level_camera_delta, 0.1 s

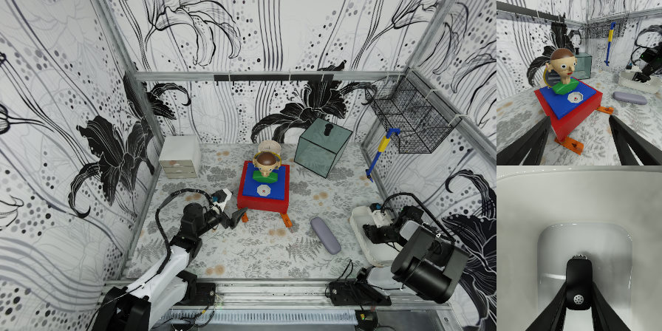R 505 879 351, -6 92 38, 99 1 13, 33. L -48 697 399, 76 13 64, 65 0 -76, 79. Camera 901, -1 77 63, 100 1 0

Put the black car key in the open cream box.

R505497508503499498515 L500500500500500500501
